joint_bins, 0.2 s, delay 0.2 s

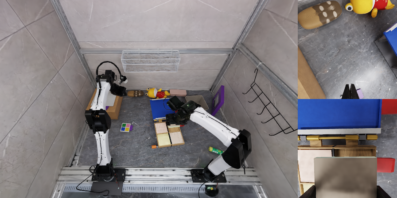R joints 38 92 83 -65 5 31, 279 -101 181, 25 11 -96, 12 -99 -8, 76. L joints 1 130 137 -79 27 21, 496 242 212, 29 -44 -85, -45 -84 29, 0. Camera -122 54 892, 65 1 -76, 1 -100 0

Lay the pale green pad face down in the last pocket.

128 129 129 126 128 128 98 134 127 118 155 105 177 0
